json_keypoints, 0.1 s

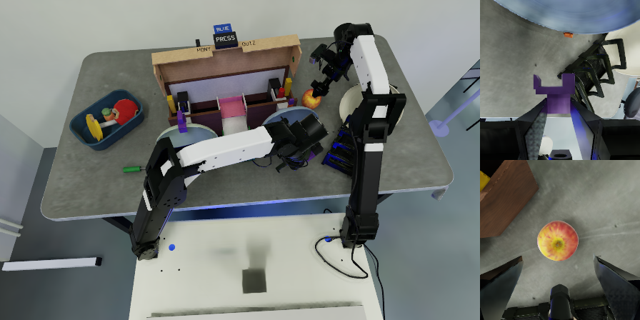R 503 -283 111, 17 19 -97, 74 -67 0, 84. L 220 -183 136, 30 -47 -83, 35 -75 56, 28. Camera -150 31 819, 47 -1 -88, -5 -100 -1
{"right": {"points": [482.0, -305.8, 226.8, 464.1, -248.1, 110.7, 541.5, -318.2, 110.9]}, "left": {"points": [183.8, -126.2, 235.2, 228.4, -201.1, 149.3, 211.9, -165.3, 122.7]}}

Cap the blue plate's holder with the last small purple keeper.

{"right": {"points": [482.0, -305.8, 226.8, 463.5, -247.6, 110.8, 542.1, -318.7, 111.0]}, "left": {"points": [202.4, -128.9, 252.3, 241.4, -201.6, 164.6, 231.8, -189.1, 152.3]}}
